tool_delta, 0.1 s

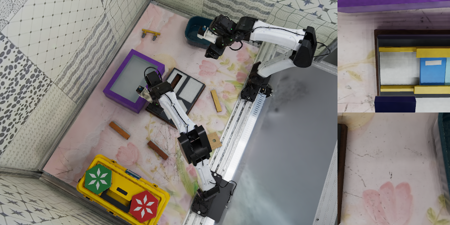R 199 1024 651, -38 91 19, 45 0 89, 67. L -51 1085 382, -13 99 8, 53 0 85, 26. Camera 1189, 0 95 31, 100 0 0

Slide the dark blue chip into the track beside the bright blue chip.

R500500500500500500499 L505501495500504500474
